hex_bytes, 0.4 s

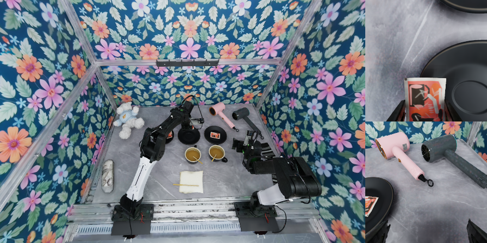R 379 796 503, 8 41 91, 99 3 -10, 96. L 47 813 631, 26 90 34, 5 34 -94, 44. Camera 876, 0 77 64, 100 0 0

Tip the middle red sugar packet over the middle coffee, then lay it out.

8008008008008008000007F38178237E880681096A
